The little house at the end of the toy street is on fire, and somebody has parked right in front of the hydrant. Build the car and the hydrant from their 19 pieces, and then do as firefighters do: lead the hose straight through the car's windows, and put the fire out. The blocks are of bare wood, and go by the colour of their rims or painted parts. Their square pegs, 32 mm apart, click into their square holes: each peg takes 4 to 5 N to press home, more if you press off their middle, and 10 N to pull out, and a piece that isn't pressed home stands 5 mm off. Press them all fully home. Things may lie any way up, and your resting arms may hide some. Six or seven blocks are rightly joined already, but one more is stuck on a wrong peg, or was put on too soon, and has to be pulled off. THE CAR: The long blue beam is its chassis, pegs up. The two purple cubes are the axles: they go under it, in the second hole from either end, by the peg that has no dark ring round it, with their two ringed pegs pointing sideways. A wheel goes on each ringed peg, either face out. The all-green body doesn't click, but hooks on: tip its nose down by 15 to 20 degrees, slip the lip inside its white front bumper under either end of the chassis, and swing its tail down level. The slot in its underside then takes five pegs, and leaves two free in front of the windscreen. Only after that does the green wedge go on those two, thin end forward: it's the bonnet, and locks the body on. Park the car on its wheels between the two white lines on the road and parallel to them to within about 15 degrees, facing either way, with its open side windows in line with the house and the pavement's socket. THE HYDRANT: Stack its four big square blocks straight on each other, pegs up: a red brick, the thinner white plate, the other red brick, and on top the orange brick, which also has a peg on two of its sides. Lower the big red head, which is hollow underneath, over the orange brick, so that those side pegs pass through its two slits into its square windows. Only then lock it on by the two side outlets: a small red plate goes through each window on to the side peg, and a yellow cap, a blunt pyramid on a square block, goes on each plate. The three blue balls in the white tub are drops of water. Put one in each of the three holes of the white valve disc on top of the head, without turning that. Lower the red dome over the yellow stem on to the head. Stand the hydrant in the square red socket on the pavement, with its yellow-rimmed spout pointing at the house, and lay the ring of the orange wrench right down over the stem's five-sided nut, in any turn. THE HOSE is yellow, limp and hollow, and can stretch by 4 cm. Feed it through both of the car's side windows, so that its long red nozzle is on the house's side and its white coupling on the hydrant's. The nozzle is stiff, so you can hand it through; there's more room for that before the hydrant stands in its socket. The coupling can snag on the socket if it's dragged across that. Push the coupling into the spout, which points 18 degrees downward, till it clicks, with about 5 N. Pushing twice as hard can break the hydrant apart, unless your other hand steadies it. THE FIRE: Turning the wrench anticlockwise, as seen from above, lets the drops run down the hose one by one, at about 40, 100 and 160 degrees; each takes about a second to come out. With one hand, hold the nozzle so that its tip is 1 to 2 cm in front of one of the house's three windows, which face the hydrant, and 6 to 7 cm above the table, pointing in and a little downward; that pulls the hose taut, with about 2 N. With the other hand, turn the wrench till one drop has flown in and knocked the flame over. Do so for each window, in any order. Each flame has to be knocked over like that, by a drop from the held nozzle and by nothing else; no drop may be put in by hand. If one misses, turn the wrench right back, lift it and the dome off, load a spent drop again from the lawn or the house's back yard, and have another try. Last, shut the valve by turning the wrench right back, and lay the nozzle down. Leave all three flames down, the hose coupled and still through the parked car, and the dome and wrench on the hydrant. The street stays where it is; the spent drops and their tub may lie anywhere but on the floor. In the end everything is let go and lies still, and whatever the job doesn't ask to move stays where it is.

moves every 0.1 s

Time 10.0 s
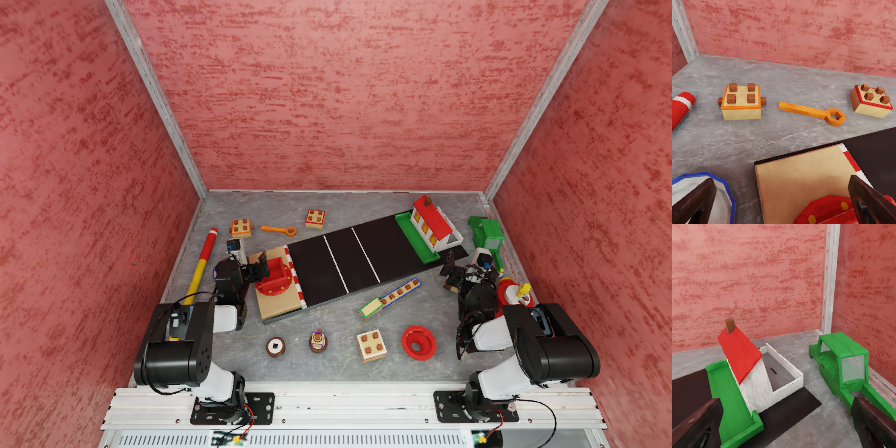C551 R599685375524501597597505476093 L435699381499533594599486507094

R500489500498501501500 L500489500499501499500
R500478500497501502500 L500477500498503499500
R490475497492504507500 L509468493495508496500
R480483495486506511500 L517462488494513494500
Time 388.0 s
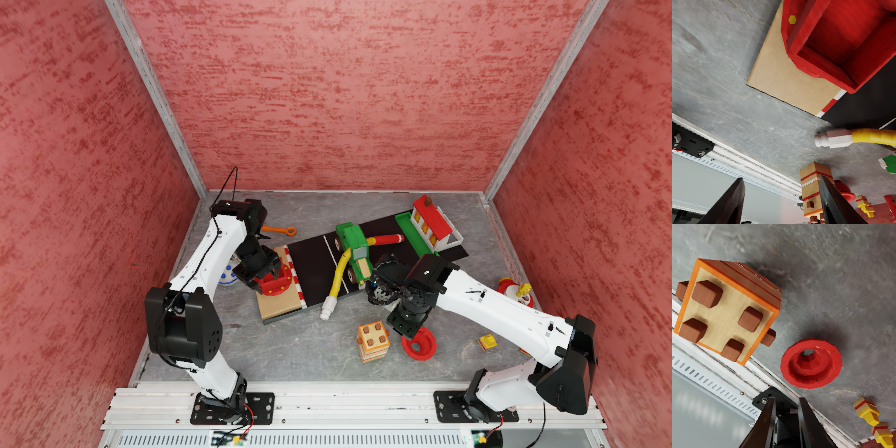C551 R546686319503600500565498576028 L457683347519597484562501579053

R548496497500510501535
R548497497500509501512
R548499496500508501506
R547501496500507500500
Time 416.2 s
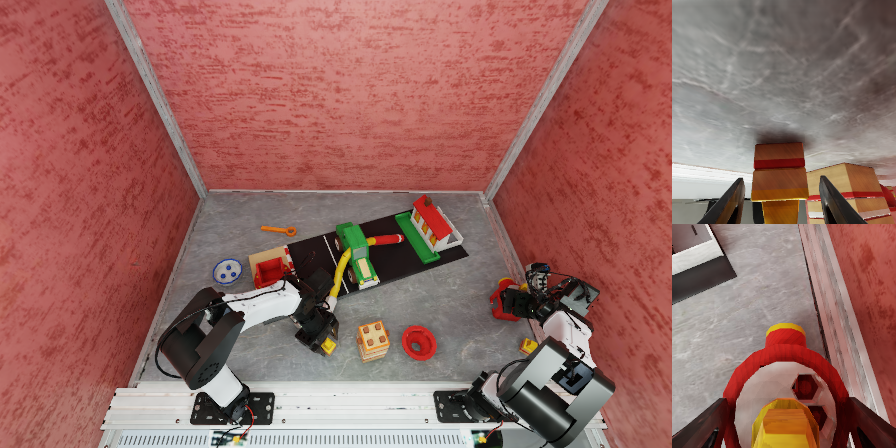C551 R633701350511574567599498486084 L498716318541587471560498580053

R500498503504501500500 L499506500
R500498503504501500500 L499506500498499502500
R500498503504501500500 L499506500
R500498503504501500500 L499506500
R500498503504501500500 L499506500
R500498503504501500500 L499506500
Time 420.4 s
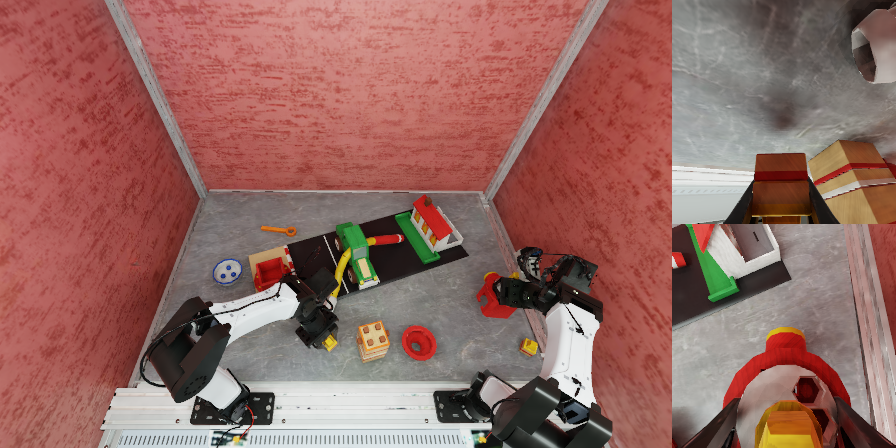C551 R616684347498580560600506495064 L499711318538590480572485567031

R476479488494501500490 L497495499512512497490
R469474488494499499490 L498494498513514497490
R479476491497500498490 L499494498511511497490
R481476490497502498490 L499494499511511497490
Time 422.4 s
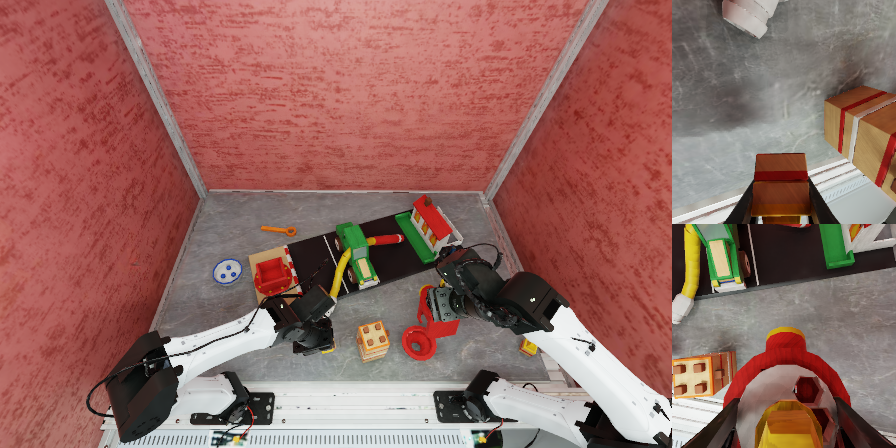C551 R563664329492589546598498520064 L498706315541591502590459513031

R482488503511508498490 L502493502514512496490
R470488500512504497490 L502492501516514495490
R479488505511505499490 L503493502513511496490
R481487507512506500490 L503493503514512495490
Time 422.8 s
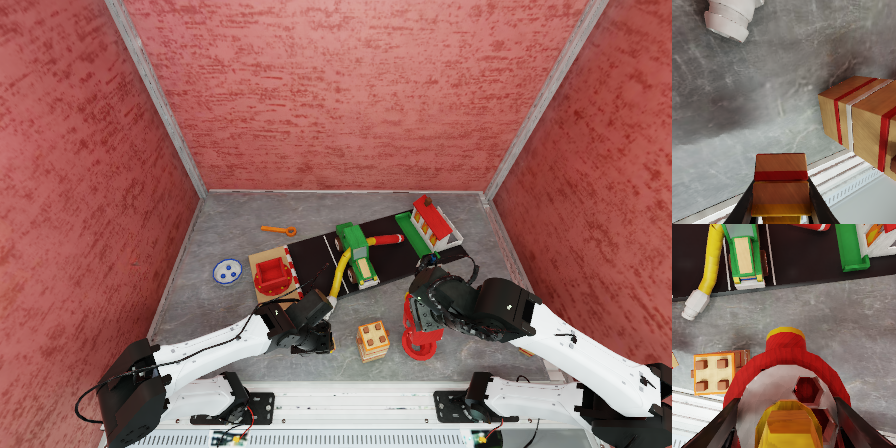C551 R553665325493587549597495522064 L497705314543590507590457500030

R478486507514506501490 L504493503516513495490
R471485504515502501490 L503492502517514495490
R465487503515501503490 L504490502519516494490
R464485506516502505490 L504489503520517494490
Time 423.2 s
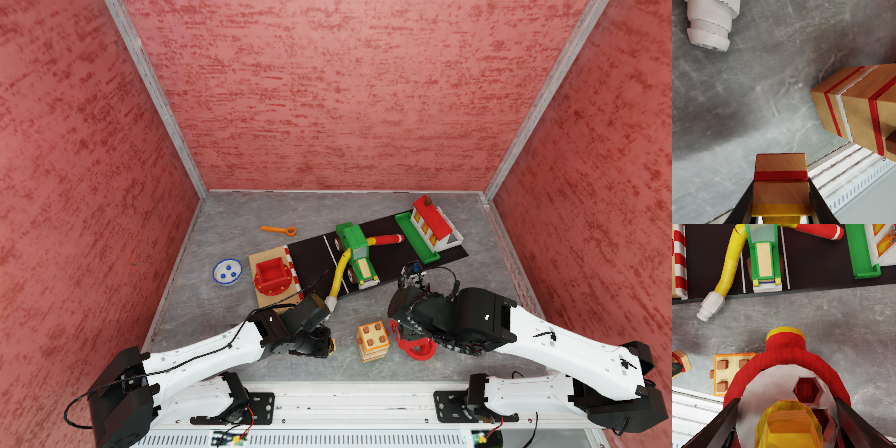C551 R545665322493585553597493524064 L497704313546588511588456485030

R471483509515503505490 L504491503517515495490
R470483509516502506490 L505489503519516495490
R470483508516502507490 L505489503520517494490
R477483509514502506490 L505491503517514494490
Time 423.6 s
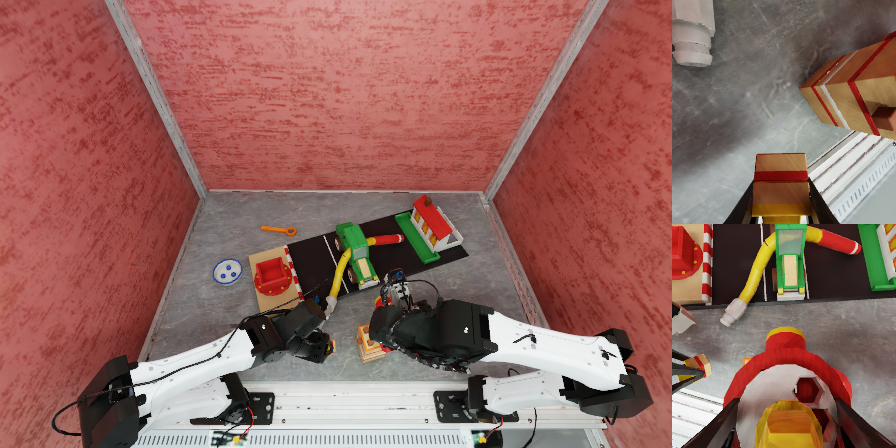C551 R534665319488580559596494528064 L497703312551585516583457465030

R479488510513502506490 L505489503518515494490
R481491510513502506490 L506488503520517494490
R486491510512502505490 L506489502517514494490
R491499509511503503490 L506488502519516493490
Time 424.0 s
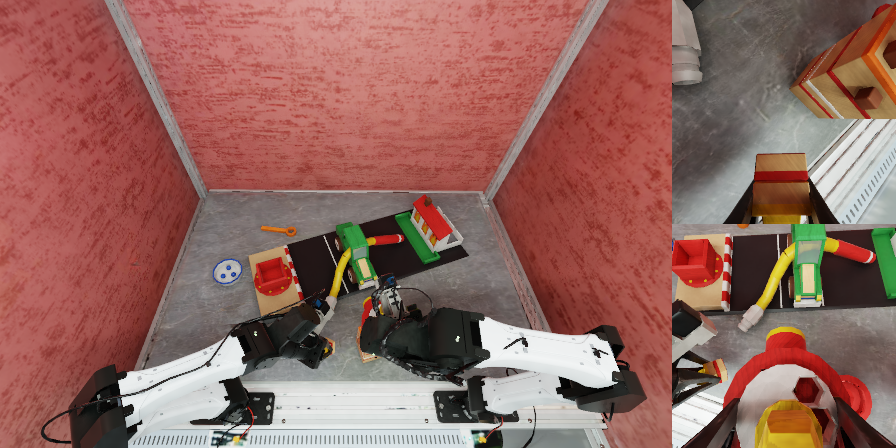C551 R528665318482577561595498530064 L497702312555581520576460449030

R496504510509504501490 L507488502520516493490
R498503510509504501490 L506489502518514494490
R499497511509504501490 L507487502519516493490
R499492512509504502490 L507486502521518493490
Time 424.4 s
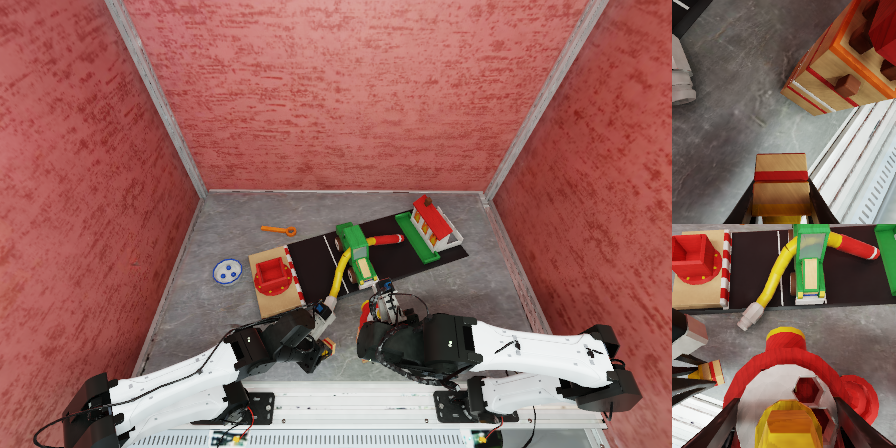C551 R527669318482577562596498530064 L497701311560577522568466434030

R500491512509504501490 L507486501523520492490
R500491512509504501490 L507484500524521492490
R501491512508503500490 L508483500525522491490
R501492512508503500490 L508483500525523491490
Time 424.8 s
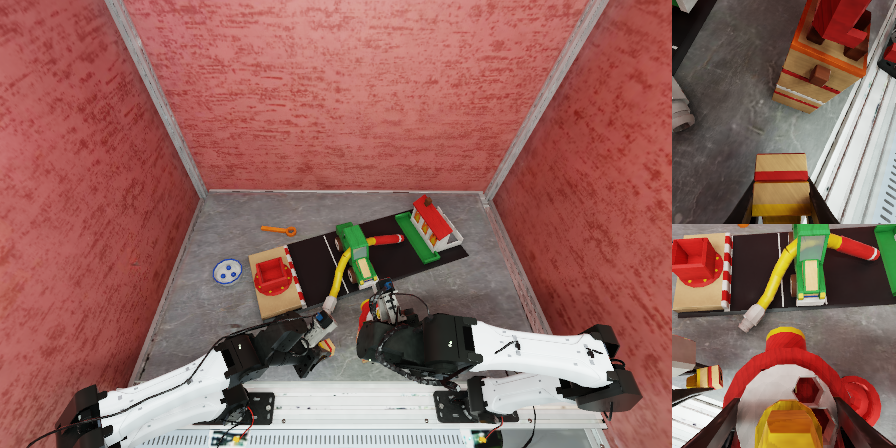C551 R527668318482576562596499529064 L496700310567570524553477418030

R501492512508503500490 L508483499524522491490
R501492512508503500490 L509483498523521492490
R501492512508503500490 L509483498521519492490
R501492512508503500490 L508484499519517492490
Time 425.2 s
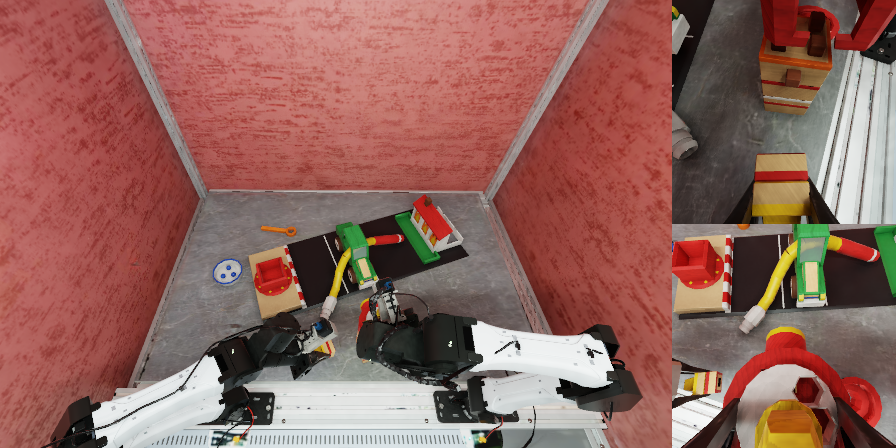C551 R527668318482576563596499529064 L497698309573564523537490408030

R502493510508503499490 L507486500514512493490
R502493510507503499490 L507488500510509493490
R502494510507503499490 L507488500508506494490
R502494509506503499490 L506489501506504494490
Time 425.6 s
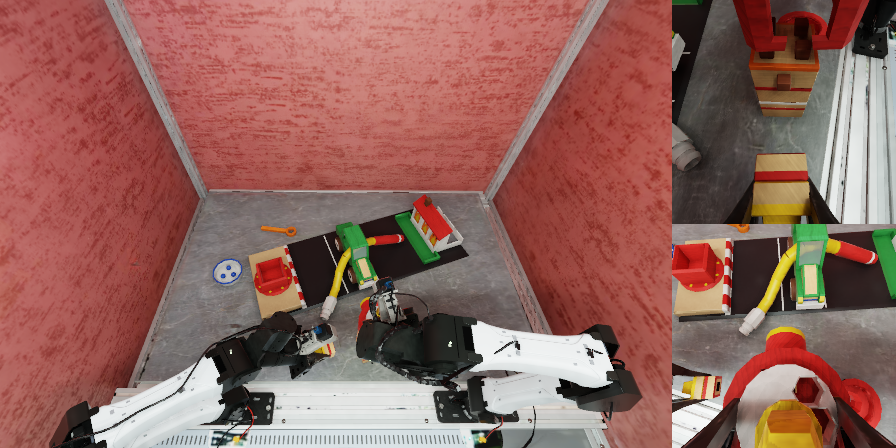C551 R527668319482575564596499529064 L497697309575562522531495405030

R502494509506503499490 L506490502506504494490
R502494509506502499490 L506490501505503494490
R502494509506502499490 L506490502505503494490
R502494509506502499490 L506489502505503494490
R502494509506503500490 L506490502505503494490
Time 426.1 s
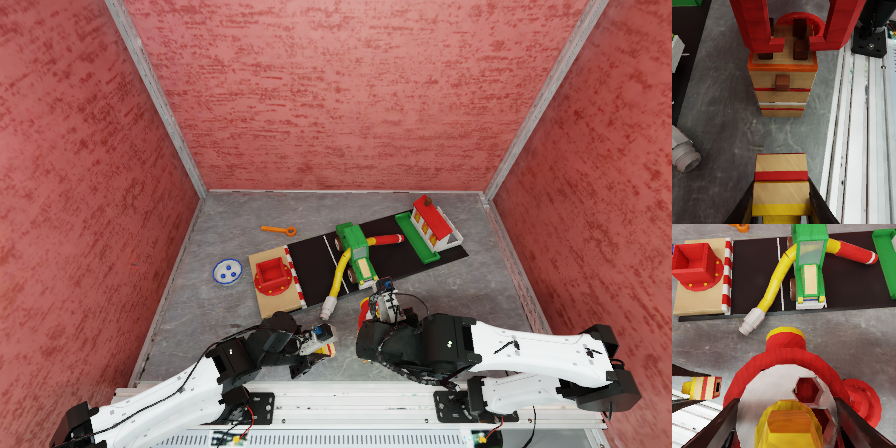C551 R527668319482575564596499528064 L497697309575562521530495405030

R502494509506503500490 L506489502506503494490
R502494508506502500490 L506488502506502494490
R502495507505502499490 L506489502505502494490
R502495506505502499490 L506489502505502494490
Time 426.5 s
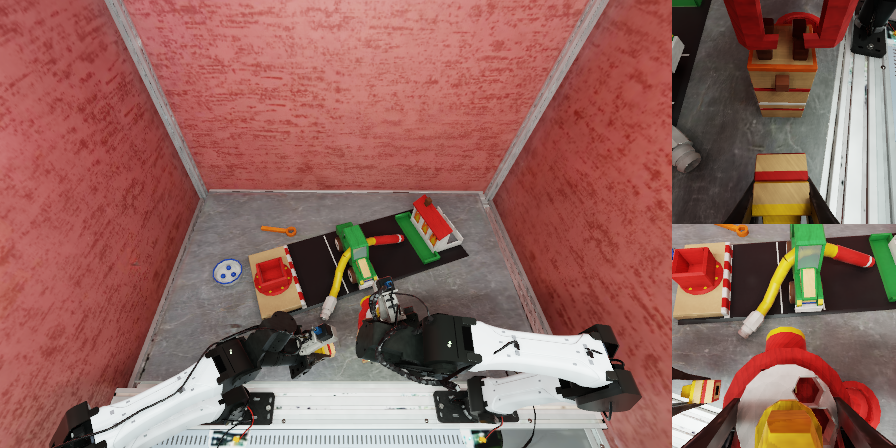C551 R527667319482574565596498528064 L497697309575562521530496405030

R502496506504502499490 L505489503505502494490
R502496506504502499490 L506489502505502494490
R502496506504502499490 L506489502505502494490
R502496506504502499490 L506489502505502494490
R502496506504502499490 L506489502505502494490
R502496506504502499490 L506489502505502494490
R501496505504501500490 L506489502505502494490
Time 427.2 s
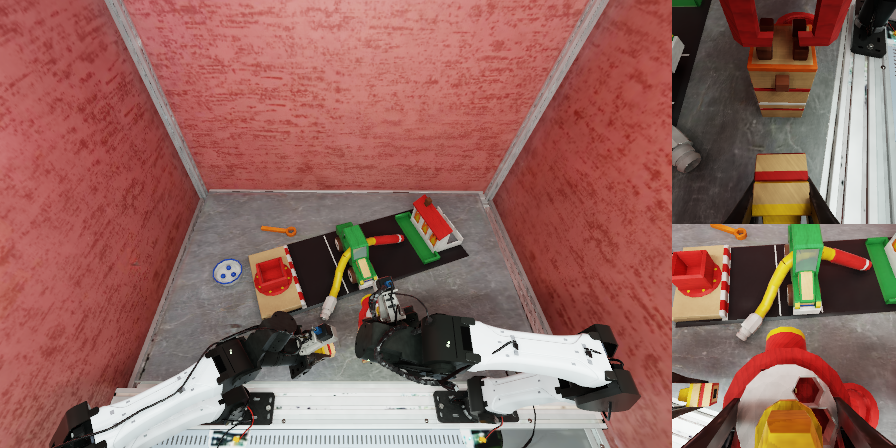C551 R527667320483573566596497527064 L497697309575562521530496405030

R501496503 L506489502505502494490
R501497502 L506489502505502494490
R500498501 L505491502504502495490
R500498501 L503494501503502496490
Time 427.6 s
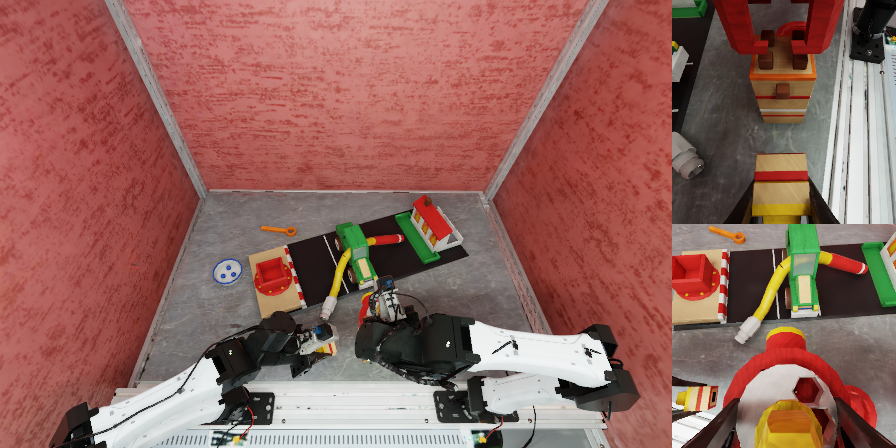C551 R527667321484572568596496527064 L498696309578559522529497404031

L502496500502502497490
L501498500
hold
hold
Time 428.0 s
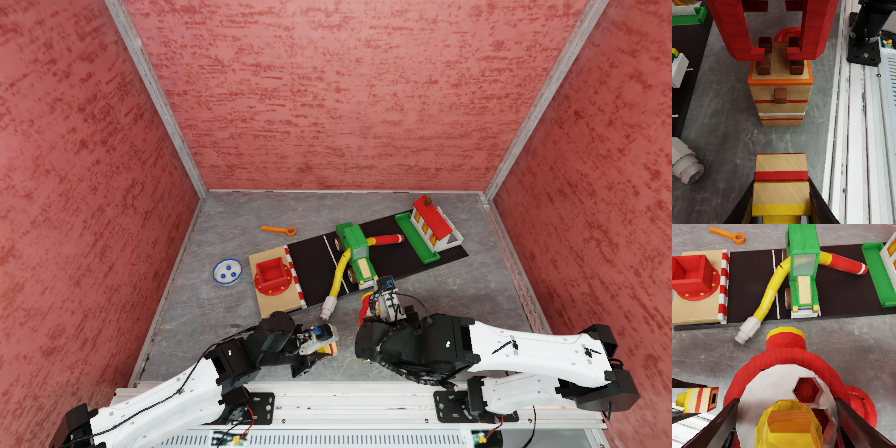C551 R527667321484572568596497526064 L498695309579558522528498404031

hold
hold
hold
hold
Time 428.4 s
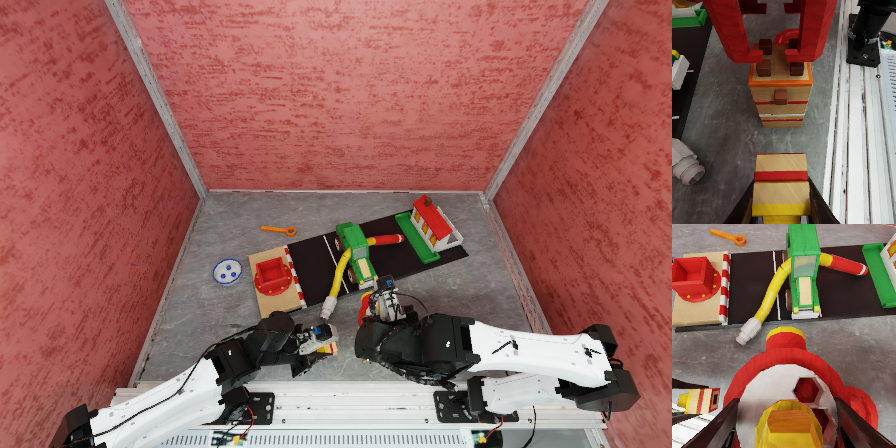C551 R527666321484571568596497526064 L498695309579557522528498404031

hold
R500504499
R500509498
R499510497
R498509497
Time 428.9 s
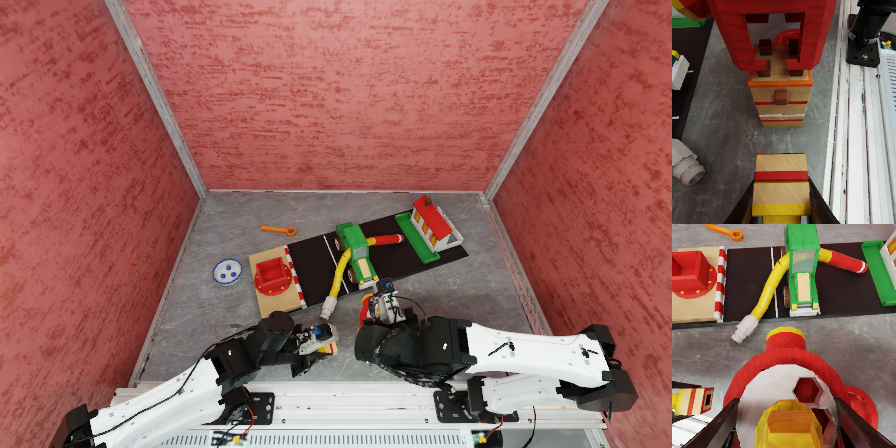C551 R527669321485572568596495527064 L498695309579557522528498404031

R497505497
R497505498
R498504498
R498504498
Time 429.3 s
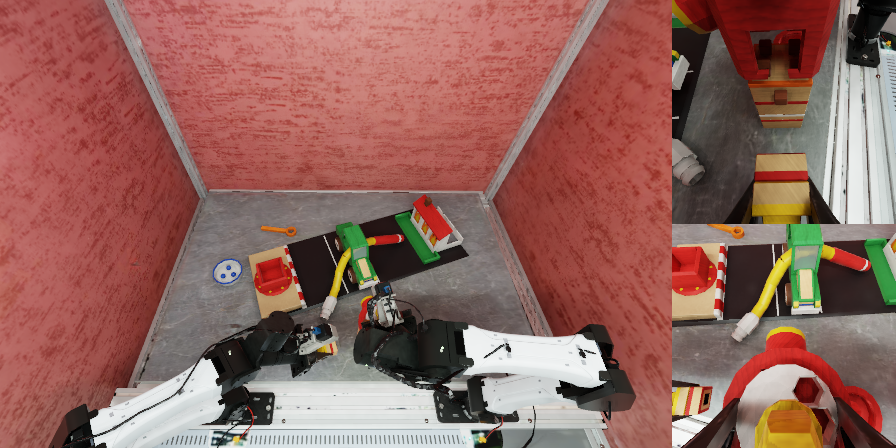C551 R527671320484571568596495527064 L498695309579557522528498404031

R498503498
R498502498
R499502498
R499502498
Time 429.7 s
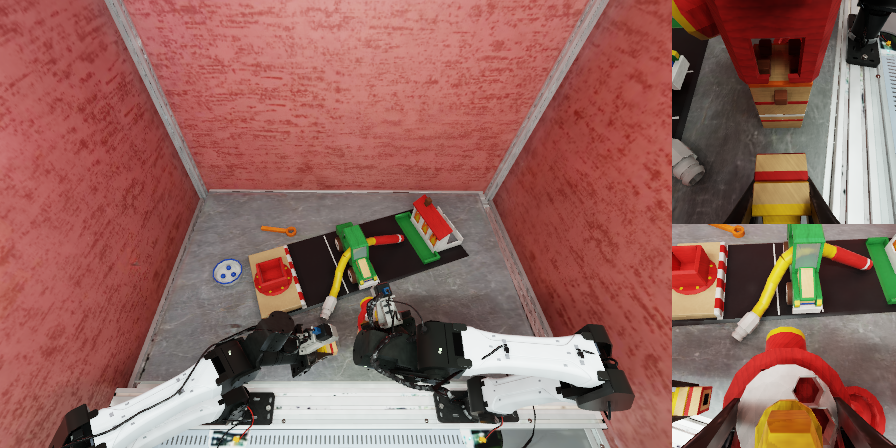C551 R527672320484571568596495527064 L498695309579557522528498404031

R499502498
R499501498
hold
R500501498
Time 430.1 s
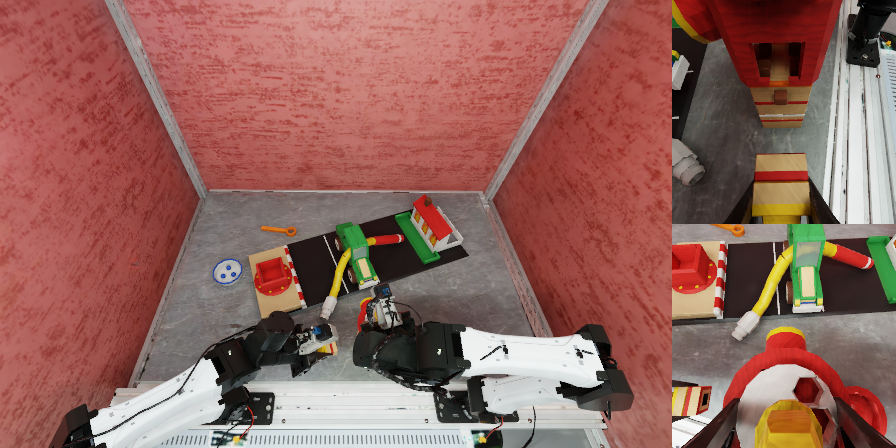C551 R527673320484571568596496527064 L498695309579557522528498404031

R500502498
R500503498
R501504498
R501505497
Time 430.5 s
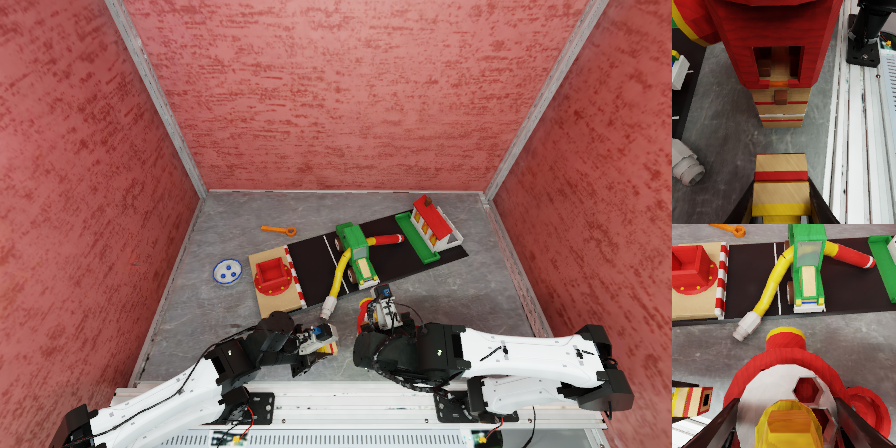C551 R526674320483571568596497527064 L498695309579557522528498404031

R502506497
R502507497
R501506499
R500505500
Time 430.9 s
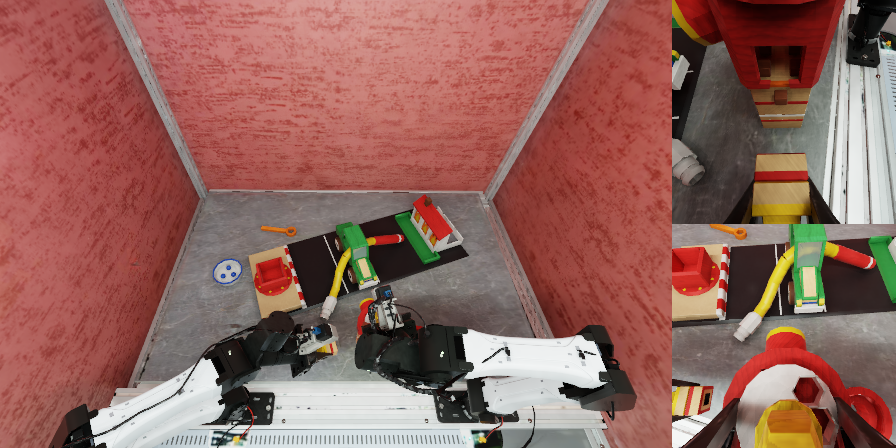C551 R527674320482570569596498527064 L498695309579557522528498404031

R500505500
R499505500
R499505499
R499506499
R499506499
R499505499
R499506499
R499505499
R499505499
R499506499
R499506499
R499505499
R499505498
R499506499
R499506499
R499505499
R499505499
R499505499
R499506499
R499505499
R499505499
R499505498
R499505498
R499506499
R499506499
R499507499
R499508499499501499490
R499513500
R499518500
R499523500
R497527500498501498490
R498527500498501498490
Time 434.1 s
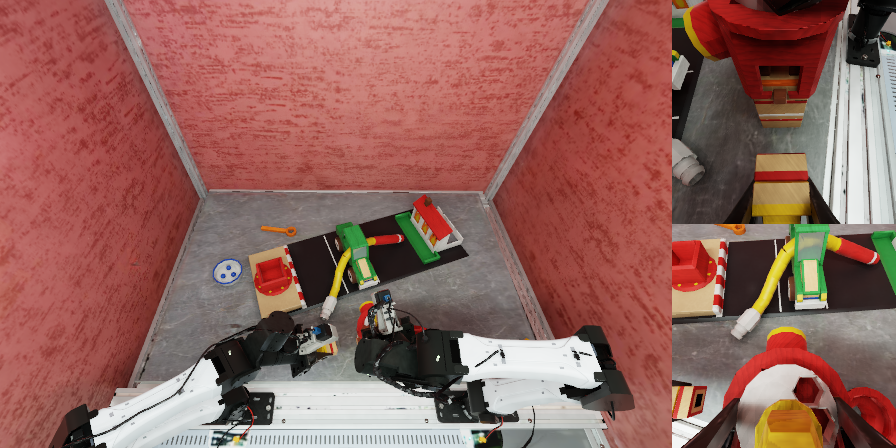C551 R527679320482570569596497527064 L498695309579557522528498404031

R498523500
R498517500
R499513499497501498490
R500511497497501498490
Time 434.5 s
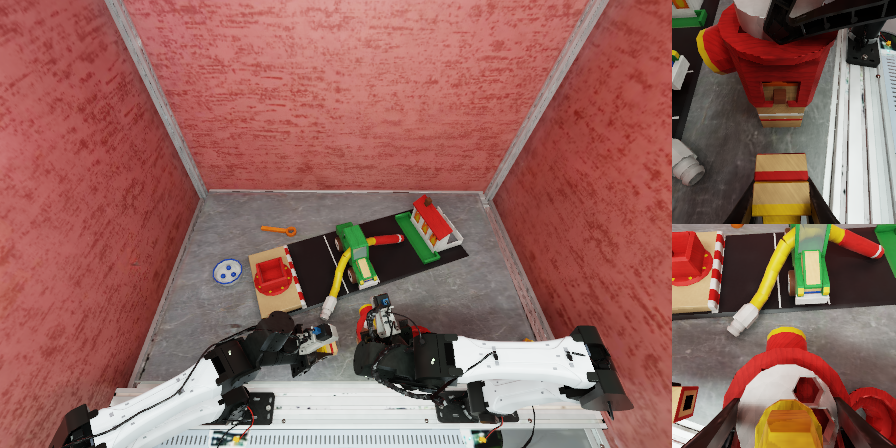C551 R527682320483570569596497527064 L498695309579557522528498404031

R501512496496501497490
R502514495496500497490
R503514495496500497490
R503514495495500496490
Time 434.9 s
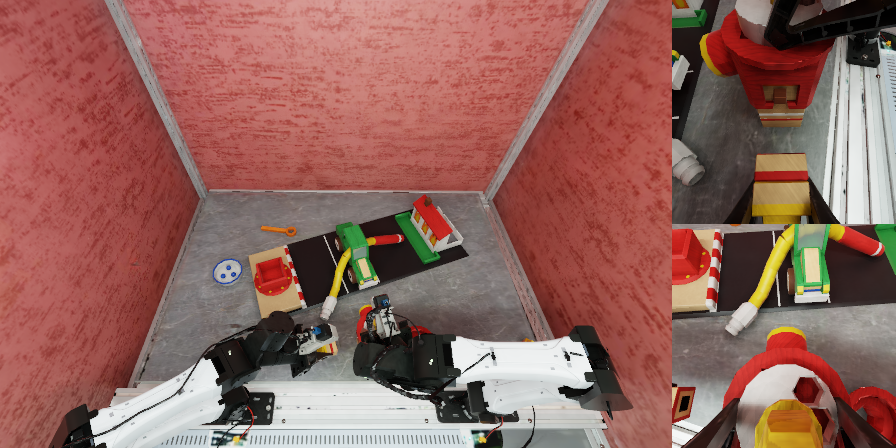C551 R527684320483570569596497527064 L498695309579557522528498404031

R503512495495500496490
R503511495496500496490
R501507496497500497490
R500503499497501498490
R500503499497501498490
R500503498497501498490
R499504498497500498490
R499504498497500498490
R499503498497500498490
R499504498497500498490
R499503498497500498490
R499503498497500498490
R499504498497500498490
R499504498497500498490
R499503498497500498490
R499503498497500499490
R499503498497500498490
R499504498497500499490
R499503498497500499490
R499503498497500499490
R499504498497500499490
R499503498497500499490
R499503498497500499490
R499504498497500499490
R499504498497500499490
R499504498497500498490
R499503498497500499490
R499503498497500499490
R499504498497500499490
R499504498497500499521
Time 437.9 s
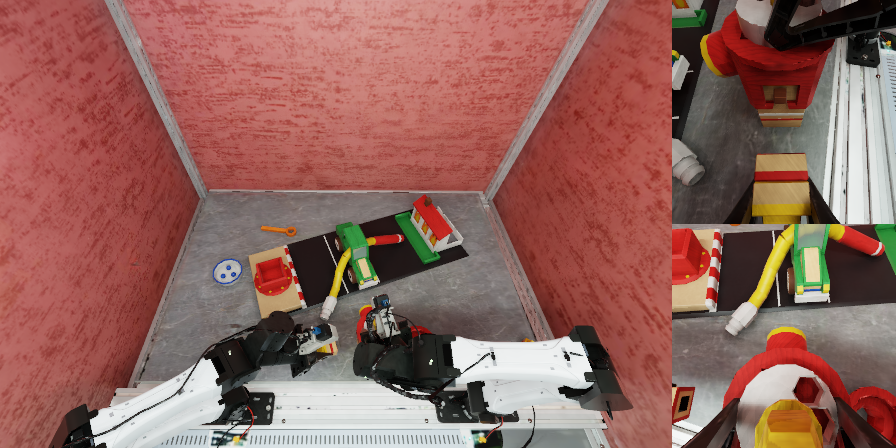C551 R527684320483570569596497527064 L498695309579557522528498404031

R499504498497500499521
R499504498497500498519
R500504498497500498500
R500504498497500498500
R500504497497500498500
R500504497497500498500
R500504497497500498500
R500504498497500498500
R500504497497500498500
R500504497497500498500
R500504497498500498500
R500503498
R500504498
R500503498
R500503497
R500503498
R500503498
R500503498
R500503497
R500503497
R500503498
R500503498
R500503498
R500503498
R500503498
R500503498
R500503498
R500503498
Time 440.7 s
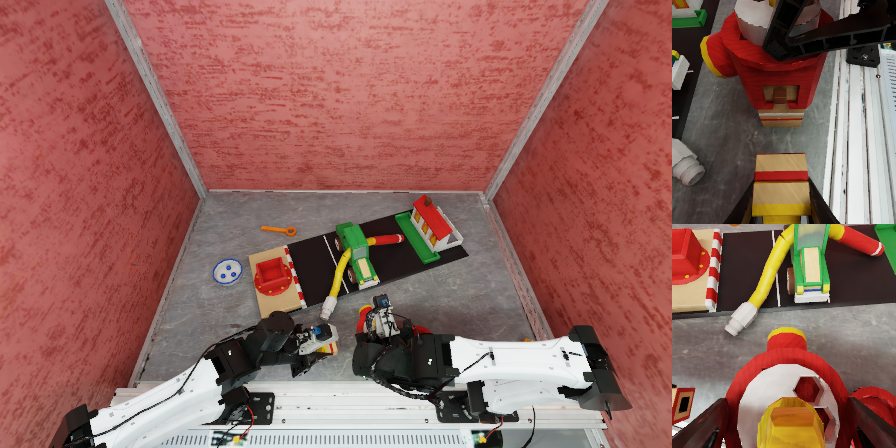C551 R527684320483570569596497526084 L498695309579557522528498404031

R500503498
R500503497
R500503498
R500503498
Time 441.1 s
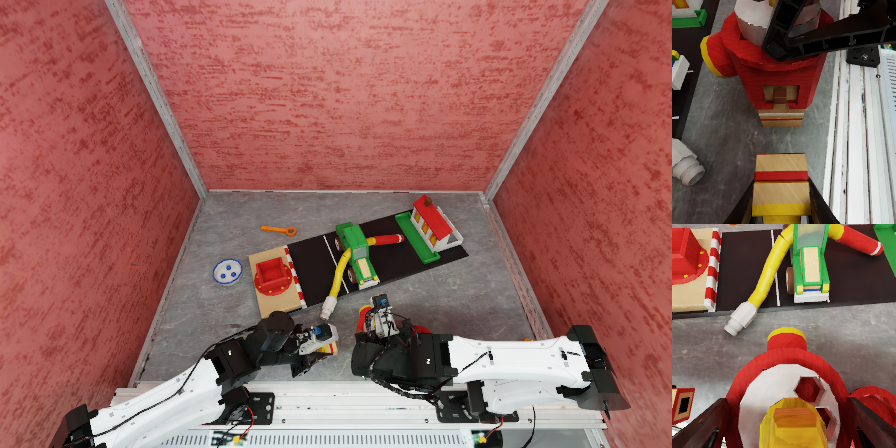C551 R527684320484570569597496526084 L498695309579557522528498404031

R501503498
R500503498
R503495489496498498500
R505487480494498497500
R518482478490496495500
R531483478487494491500
